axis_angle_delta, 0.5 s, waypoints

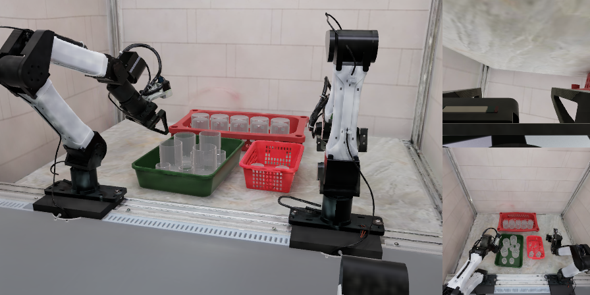R 379 -333 86, 87 -26 -41, 23 96 -13, 93. L 249 211 134, 55 -34 -76, 57 82 5, 85. Camera -870 -264 489, 92 23 -33, 24 -97 0

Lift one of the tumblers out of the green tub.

left position: -4.5 -3.8 -0.1; rotation: 0.08 0.40 -0.91 15.0; gripper: 8.4
